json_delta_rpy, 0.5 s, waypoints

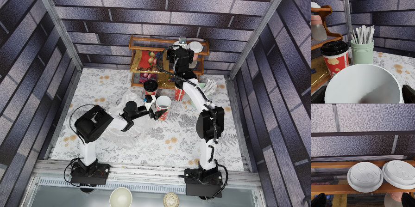R 596 -143 363, 99 -7 -14, -7 -100 1, 94. L 347 -57 183, 44 -90 3, -90 -45 -1, 94. Camera -161 -34 1002, 53 1 -85, 6 -100 2

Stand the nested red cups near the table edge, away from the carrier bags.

{"right": {"position": {"x": -181.5, "y": 52.4, "z": -64.1}, "rotation": {"roll": -0.7, "pitch": -2.9, "yaw": 0.2}, "grip": 1.00}, "left": {"position": {"x": -42.6, "y": 148.3, "z": 14.3}, "rotation": {"roll": 1.9, "pitch": 2.5, "yaw": -0.3}}}
